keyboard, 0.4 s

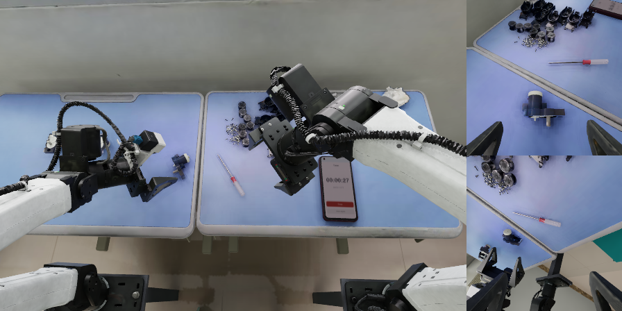R 44 561 234, -42 90 7, 55 32 -77, 85. L -184 646 274, 72 58 38, 48 -2 -88, 87. Camera 711, -4 91 41, 100 4 0

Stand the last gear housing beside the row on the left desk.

L> d8 f9 w8 i1 q1 x1
